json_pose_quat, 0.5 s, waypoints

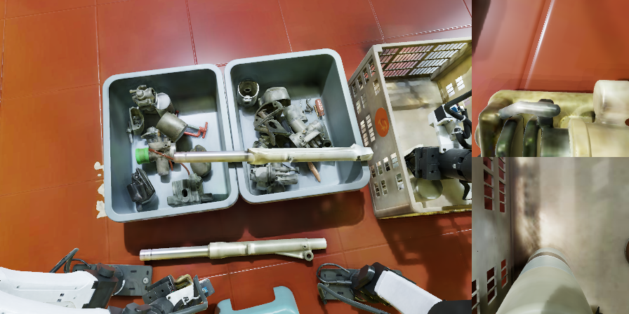R 282 -413 147, 35 7 -93, 9 -100 -4, 56. L -36 131 33, 11 -19 -98, -87 -49 0, 74. Camera 102 -10 784, 27 2 -96, 2 -100 -1
{"right": {"position": [0.282, -0.413, 0.147], "rotation": [0.030, -0.982, -0.039, -0.181], "gripper": 0.056}, "left": {"position": [-0.036, 0.131, 0.033], "rotation": [0.054, 0.859, -0.500, 0.097], "gripper": 0.074}}

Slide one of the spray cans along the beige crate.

{"right": {"position": [0.290, -0.422, 0.149], "rotation": [0.012, -0.979, -0.038, -0.198], "gripper": 0.045}, "left": {"position": [-0.037, 0.124, 0.022], "rotation": [0.062, 0.858, -0.499, 0.106], "gripper": 0.033}}
